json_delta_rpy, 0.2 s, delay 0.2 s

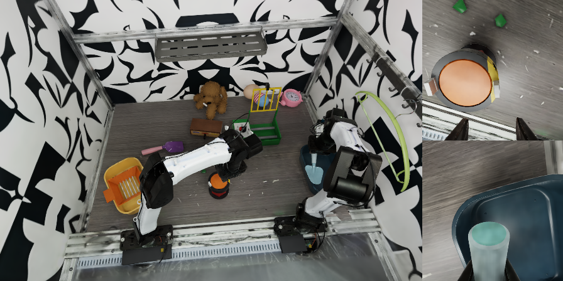R 278 -422 109, 17 -5 -98, -26 -97 1, 23. L 179 -32 156, 10 2 -99, 38 -92 2, 43. Camera -181 50 940, 56 -3 -83, -8 -100 -2

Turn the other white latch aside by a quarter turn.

{"right": {"position": {"x": 4.5, "y": 21.9, "z": 0.9}, "rotation": {"roll": 0.1, "pitch": 0.3, "yaw": -4.8}, "grip": 0.00}, "left": {"position": {"x": -5.9, "y": 2.9, "z": 4.9}, "rotation": {"roll": 1.2, "pitch": -4.9, "yaw": -1.8}, "grip": 0.61}}
